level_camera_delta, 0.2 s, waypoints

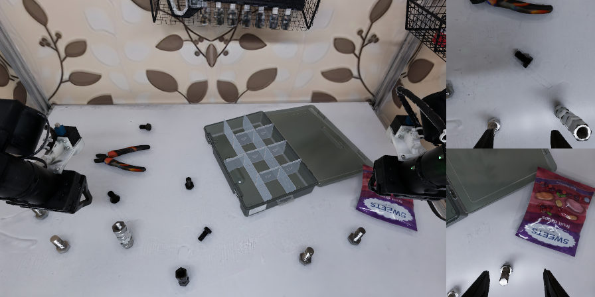R 324 429 295, 5 91 40, 99 0 -11, 50. L -287 439 273, 6 93 35, 99 -2 -13, 51. Camera 571, 0 74 68, 100 0 0

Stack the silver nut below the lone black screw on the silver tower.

R500500500500500500499 L491491505506493500501
